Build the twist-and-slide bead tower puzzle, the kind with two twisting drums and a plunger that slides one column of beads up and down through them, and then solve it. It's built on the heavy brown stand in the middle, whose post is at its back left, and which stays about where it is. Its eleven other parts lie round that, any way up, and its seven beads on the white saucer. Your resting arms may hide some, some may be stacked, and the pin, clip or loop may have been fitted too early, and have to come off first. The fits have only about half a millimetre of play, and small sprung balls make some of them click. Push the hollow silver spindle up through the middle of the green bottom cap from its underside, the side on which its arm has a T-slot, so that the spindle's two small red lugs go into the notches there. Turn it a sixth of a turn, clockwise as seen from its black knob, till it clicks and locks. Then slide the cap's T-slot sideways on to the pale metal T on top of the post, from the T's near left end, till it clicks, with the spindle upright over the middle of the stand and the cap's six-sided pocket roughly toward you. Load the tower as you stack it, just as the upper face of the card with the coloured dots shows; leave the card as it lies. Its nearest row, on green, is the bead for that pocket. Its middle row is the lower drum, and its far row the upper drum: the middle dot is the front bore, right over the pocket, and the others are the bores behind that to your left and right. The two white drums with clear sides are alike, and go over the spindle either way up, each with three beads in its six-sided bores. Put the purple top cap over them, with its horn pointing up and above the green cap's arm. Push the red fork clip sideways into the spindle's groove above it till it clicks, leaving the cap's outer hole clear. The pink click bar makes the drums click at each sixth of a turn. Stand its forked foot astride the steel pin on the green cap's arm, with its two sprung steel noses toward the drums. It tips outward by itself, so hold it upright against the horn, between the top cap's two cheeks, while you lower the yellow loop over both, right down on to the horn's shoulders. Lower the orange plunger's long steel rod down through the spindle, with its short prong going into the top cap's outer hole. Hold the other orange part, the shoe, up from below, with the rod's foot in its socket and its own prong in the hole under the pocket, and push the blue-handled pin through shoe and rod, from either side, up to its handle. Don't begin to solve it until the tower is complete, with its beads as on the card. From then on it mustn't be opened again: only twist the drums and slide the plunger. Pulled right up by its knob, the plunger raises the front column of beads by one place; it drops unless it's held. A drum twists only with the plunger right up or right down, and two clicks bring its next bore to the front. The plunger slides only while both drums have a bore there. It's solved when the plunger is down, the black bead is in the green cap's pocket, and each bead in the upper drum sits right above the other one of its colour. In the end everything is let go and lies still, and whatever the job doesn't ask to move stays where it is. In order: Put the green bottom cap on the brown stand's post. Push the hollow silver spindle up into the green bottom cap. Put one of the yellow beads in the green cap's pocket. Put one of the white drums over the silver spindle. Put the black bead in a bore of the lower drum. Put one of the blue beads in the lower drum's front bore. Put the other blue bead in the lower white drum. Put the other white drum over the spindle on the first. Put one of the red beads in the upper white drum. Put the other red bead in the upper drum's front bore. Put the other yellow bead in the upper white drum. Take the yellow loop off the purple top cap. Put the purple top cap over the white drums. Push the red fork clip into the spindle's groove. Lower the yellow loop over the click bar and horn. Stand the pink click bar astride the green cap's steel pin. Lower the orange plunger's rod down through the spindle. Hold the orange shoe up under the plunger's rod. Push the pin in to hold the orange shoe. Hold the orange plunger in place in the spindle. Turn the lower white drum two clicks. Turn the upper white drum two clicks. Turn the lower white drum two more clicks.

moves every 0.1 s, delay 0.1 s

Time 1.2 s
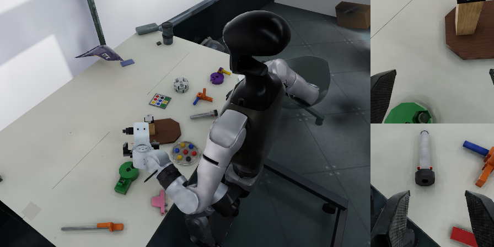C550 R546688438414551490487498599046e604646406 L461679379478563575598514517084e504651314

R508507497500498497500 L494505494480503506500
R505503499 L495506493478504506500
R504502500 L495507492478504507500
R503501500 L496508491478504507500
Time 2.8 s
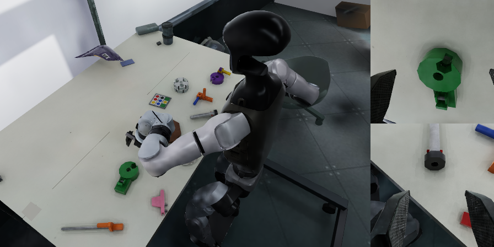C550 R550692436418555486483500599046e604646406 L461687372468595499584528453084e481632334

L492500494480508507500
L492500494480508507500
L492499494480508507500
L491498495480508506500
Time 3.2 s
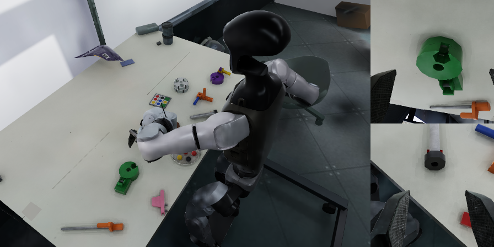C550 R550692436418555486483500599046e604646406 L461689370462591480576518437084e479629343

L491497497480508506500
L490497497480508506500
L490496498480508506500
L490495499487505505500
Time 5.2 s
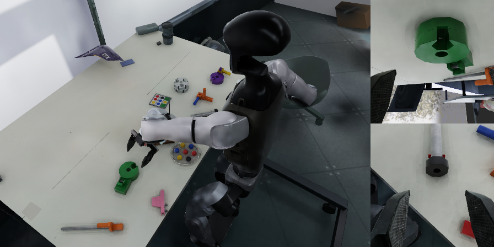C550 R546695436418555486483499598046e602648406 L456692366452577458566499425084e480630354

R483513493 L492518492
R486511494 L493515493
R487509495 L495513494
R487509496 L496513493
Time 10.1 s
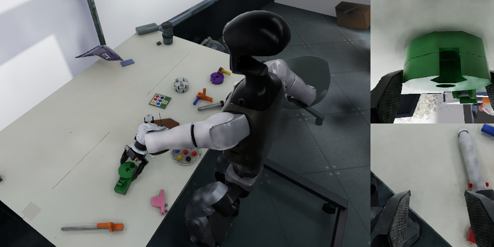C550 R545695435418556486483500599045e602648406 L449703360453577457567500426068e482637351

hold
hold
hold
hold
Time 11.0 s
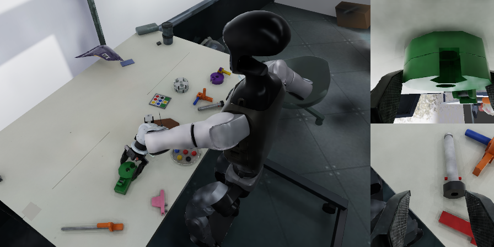C550 R550690444418553478477504597045e601647415 L449703360453577457567500426068e482637351

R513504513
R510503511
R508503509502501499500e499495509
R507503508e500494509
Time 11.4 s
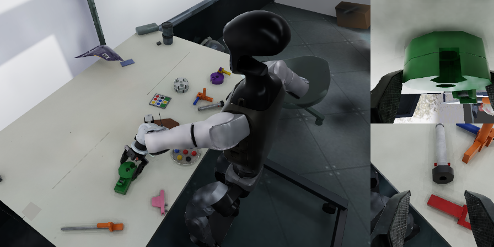C550 R554691448418554479477503597045e599647417 L449703360453577457567500426068e482637351

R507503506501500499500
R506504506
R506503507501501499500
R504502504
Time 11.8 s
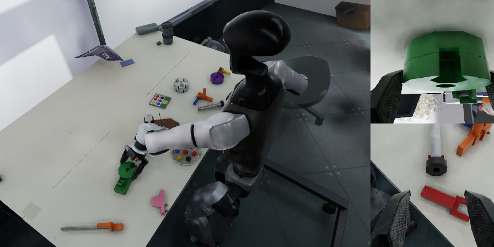C550 R556692451419555481478501597045e599646420 L449703360453577457567500426068e482637351

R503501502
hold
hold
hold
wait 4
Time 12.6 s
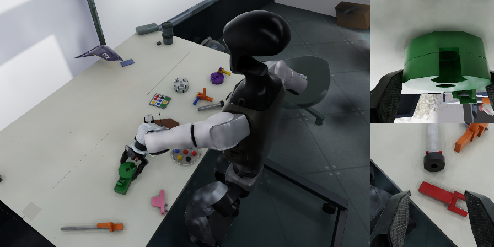C550 R557692451419555481478501598045e599646420 L449703360453577457567500426068e482637351

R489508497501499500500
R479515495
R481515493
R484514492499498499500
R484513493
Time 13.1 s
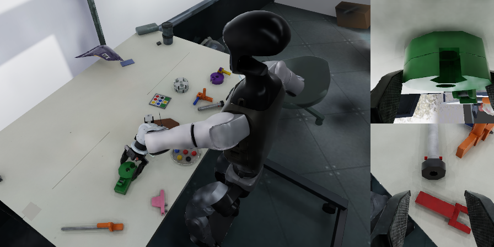C550 R552696450419555481477500597045e597649421 L449703360453577457567500426068e482637351

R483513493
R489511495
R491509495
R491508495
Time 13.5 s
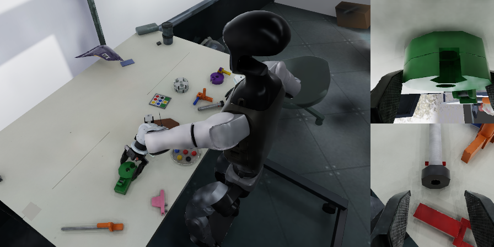C550 R547699449419556480476500597045e594651421 L449703360453577457567500426068e482637351

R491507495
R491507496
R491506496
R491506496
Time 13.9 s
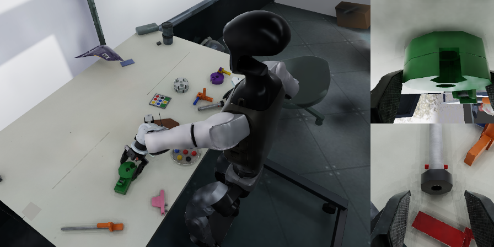C550 R545701448419556480476500597045e593652421 L449703360453577457567500426068e482637351

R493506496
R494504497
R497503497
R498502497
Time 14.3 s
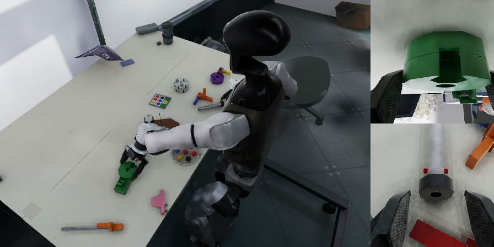C550 R543703448420556480476500597045e592653421 L449703360453577457567500426068e482637351

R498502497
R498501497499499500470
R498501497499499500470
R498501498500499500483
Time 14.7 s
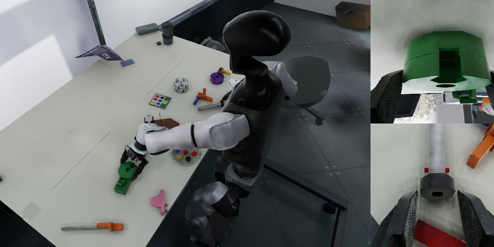C550 R543703448420556480476500597031e592653421 L449703360453577457567500426068e482637351

R499501499500500500488
R499501498500500500488
R499501499500500500488
hold
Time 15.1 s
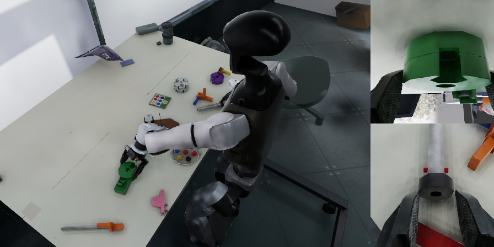C550 R543703447419556480476500597029e592653421 L449703360453577457567500426068e482637351

hold
hold
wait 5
R501500500499500500514
R501500500499500500506
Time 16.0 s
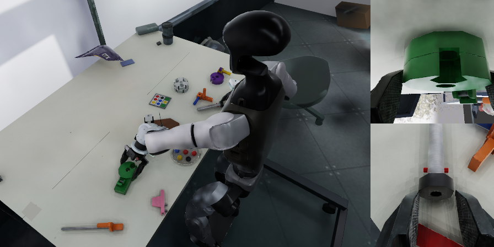C550 R542703447420556480476500597030e592653421 L449703360453577457567500426068e482637351

hold
R498497501
R498497501
R498498501
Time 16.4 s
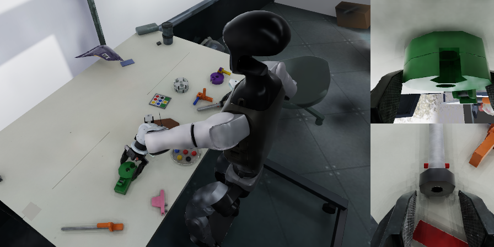C550 R543704447420556480476501597035e592653421 L449703360453577457567500426068e482637351

R499498501
R498498500
R497499499
R497500499
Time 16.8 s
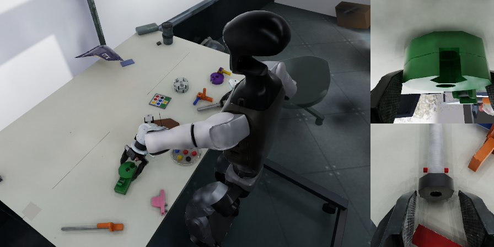C550 R542703447419555479475501597035e592653421 L449703360453577457567500426068e482637351

hold
R500502499500501499481
R501502499500500499481
R501502499500500499488
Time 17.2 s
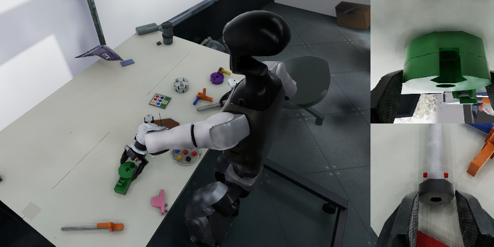C550 R541702447419555480476500597029e592653421 L449703360453577457567500426068e482637351

R501502499500500499488
R502502499500500499487
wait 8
R499485499 L501485500
R498470499501500500490 L502468501
R482468499508498504490 L506459509505504497490
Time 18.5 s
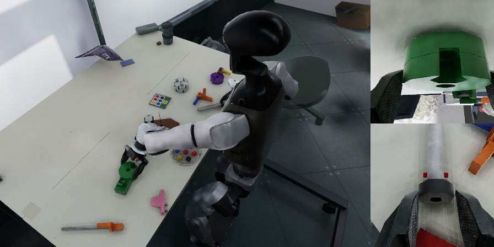C550 R543701446421557479476501597029e593653420 L450701360454578457567498426068e481635349

R462471501515496510490 L508458517510508496490
R462481500515496509490 L510468517510509495490
R467485498515495508490 L512469523512510495490
R468484498516495509490 L511466526513511495490
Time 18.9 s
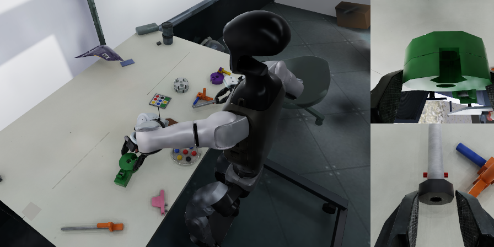C550 R534695445419556484472488595029e596651419 L453689362457584467562501421068e478625343

R472485499514496508490 L509468523512509495490
R474484498515495509490 L510469525513510495490
R473483498517495510490 L510467528514510495490
R477485498514495509490 L508470526513509496490
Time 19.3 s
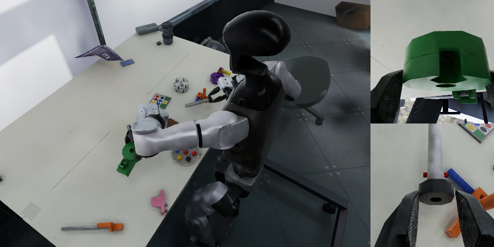C550 R526692444416553489470470591029e594653418 L456680368461590482554507416068e478618337

R479484499515495510490 L509470528514510496490
R479482499517495511490 L509468530515511496490
R482483499514496510490 L506472527513509497490
R484482499515495511490 L507472530515509497490
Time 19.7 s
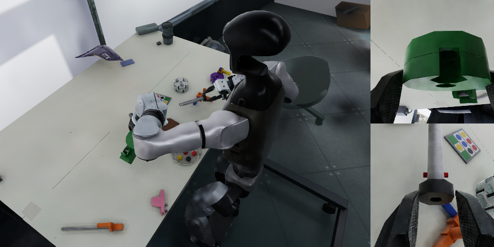C550 R520689444412547493468453582029e593654418 L460671375467594499546515412068e479614333

R485481500517495513490 L508470532517510496490
R488483499513495511490 L505474527514507498490
R490483500513495511490 L507474529515508498490
R490480501516495514490 L507472533518508498490
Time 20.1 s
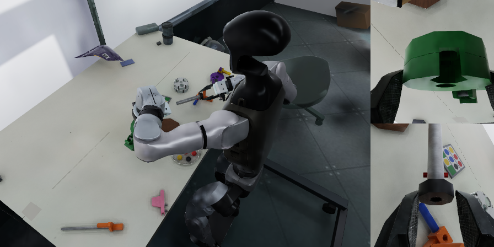C550 R517686444408539495470438572029e591656417 L463665383474595516538526411068e480613331

R490477502519494517490 L510471538521510496490
R492476501519494517490 L511473538522510495490
R493475501518493517490 L511476538522510495490
R494474500518493518490 L512478538523510495490
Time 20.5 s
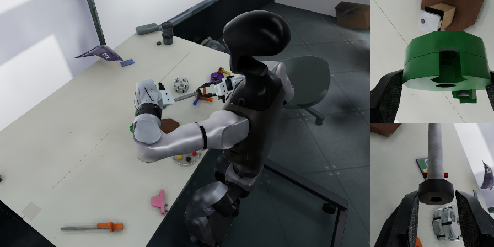C550 R514681444404526496476420556029e589657418 L467659394483591538531542415068e480613331

R494474500517492518490 L513481537523509495490
R495473499517491518490 L514484536523508495490
R493473498516490518490 L516487535524508495490
R491472498516489517490 L516489534524508495490
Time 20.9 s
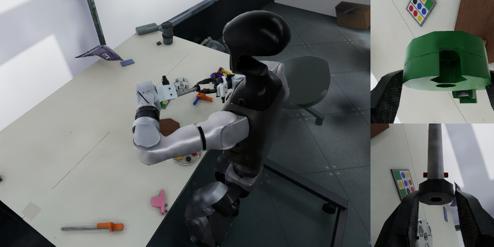C550 R512674444401509491488408537029e586658421 L473657405495580560527559424068e479617332

R488472497514489516490 L515491530523507495490
R487474496512490514490 L513492526520506496490
R488478496510492512490 L510493521517504497490
R493484498506495508490 L508493517515504498490
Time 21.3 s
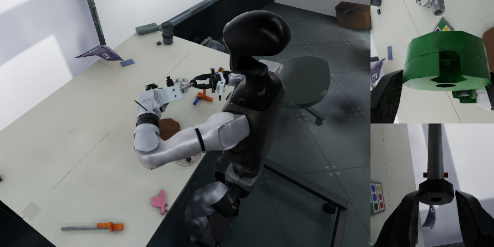C550 R508668443402496480499402522029e580658425 L479659413506566575528571435068e479623333

R497489500503497505490e500495508 L506493513512503499490
R499490500501499504490e503494507 L504492511510502499490
R498491500500499503490 L504492511509502500490
R497489499499499504490 L504493510509502499490
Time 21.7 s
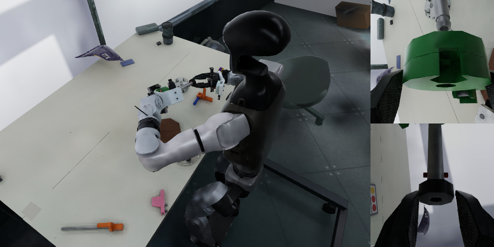C550 R507667443403495476501401516029e579657428 L481661416511557581529576442068e479627333

R497487501500499505490 L504493510509502499490
R498491500500499503490 L504493509509502499490
R499494500 L502491508507501500490
R500497500 L500490506505500501490
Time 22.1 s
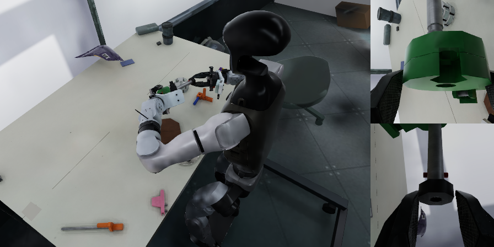C550 R507664443403492476504402517029e579657428 L483662418515551585530579447068e480630334

L499490505504500501490
L500490505504500501490
L500490505503501501490
L500490505503501501490
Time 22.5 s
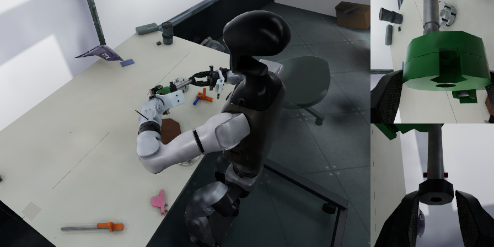C550 R507664443403491476505402517029e579657428 L483662419514550586530580449068e480630334

L500491504503501501490
L499493503
L500495502
L500497501
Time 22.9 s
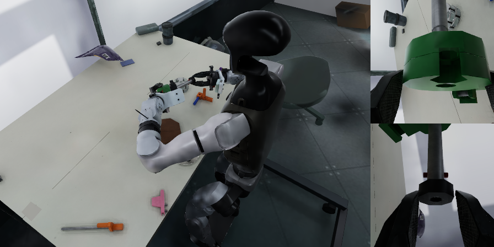C550 R507664443403491475505402517029e579657428 L483660420515548587529582450068e480630334

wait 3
R498500499
R497501497500501500490
R496501497
R497500497499502500490
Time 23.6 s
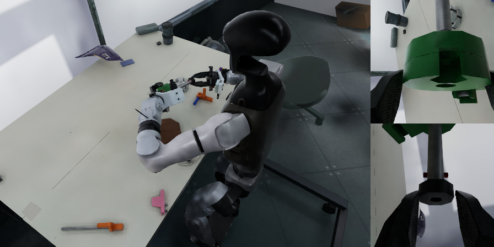C550 R506664442403492475504402517029e579657428 L483660420515547587529582451068e480630334

R498500498
hold
hold
hold
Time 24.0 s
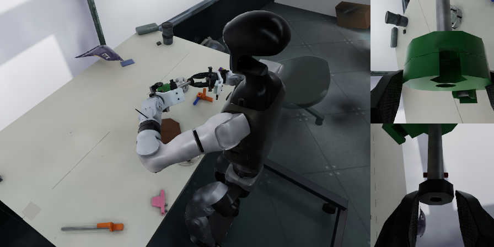C550 R505664442403492477504402517029e579658427 L483660420515547587529582451068e480630334

R500499498
R499499498
R499499498
R499499499
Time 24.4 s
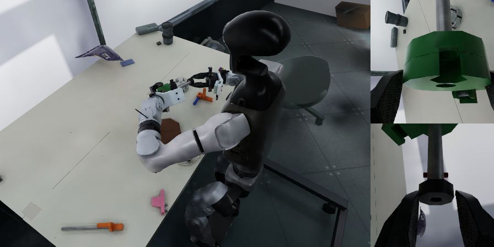C550 R505664441403492477504402517029e579658426 L483660420515547587529582451068e480630334

hold
R499499500
R498499500
R498500500
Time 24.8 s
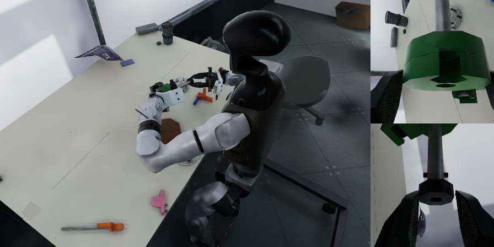C550 R505664441403492477504402517029e579658426 L483660420515547587529582451068e480630334

R498500500
R498501499
R499502499
R499502498
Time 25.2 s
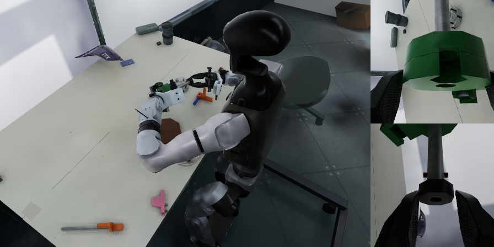C550 R505664441403491477505402518029e579658426 L483660420515547587529582451068e480630334

R500501498
R500500498
R500499498
hold
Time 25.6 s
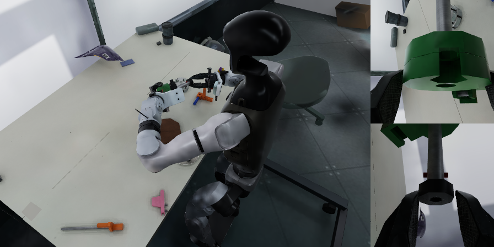C550 R505664440403491477505402518029e579658426 L483660420515547587529582451068e480630334

R499499499
hold
R498500499
R498500499
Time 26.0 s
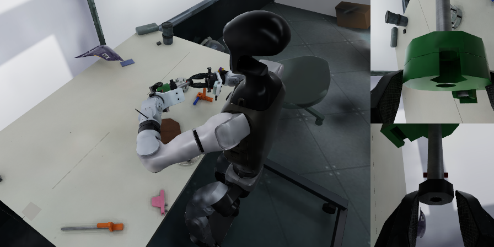C550 R504664440403492477504402517029e579658426 L483660420515547587529582451068e480630334

R498500499
hold
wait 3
R498500498
R497499497
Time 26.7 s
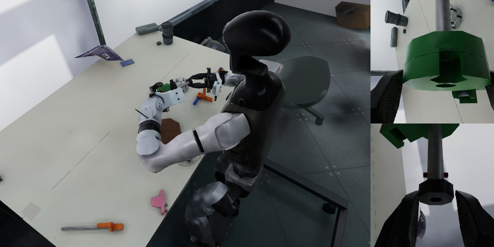C550 R504664440403491477505402518029e579659425 L483660420515547587529582451068e480630334

R496499496
R495499496
R494498494
R493498493
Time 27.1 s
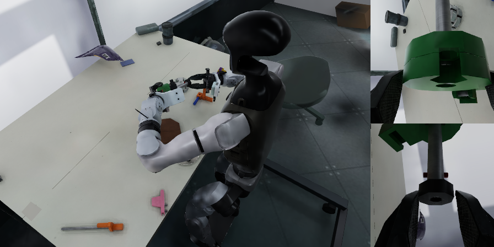C550 R502663438403491477505402517029e578659425 L483660420515547587529582451068e480630334

R493498493
R493498494
R493498493
R493498493
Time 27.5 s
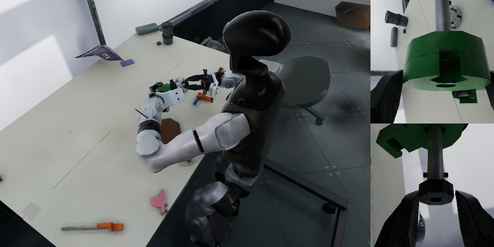C550 R500663436403491477505402517029e578660423 L483660420515547587529582451068e480630334

R493498493
R492498493
R492498493
R492498492
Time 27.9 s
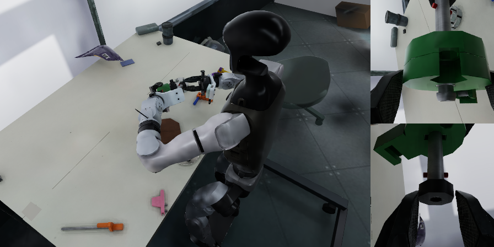C550 R497662434403492477504402517029e576662421 L483660420515547587529582451068e480630334

R492498492
R492498492
R492498492
R492498492
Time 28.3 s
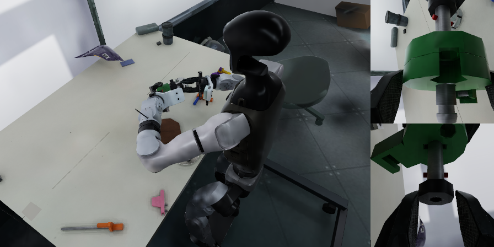C550 R494662431403491477504402518029e575663420 L483660420515547587529582451068e480630334

R492498492
R493498492
R493498492
R493498493
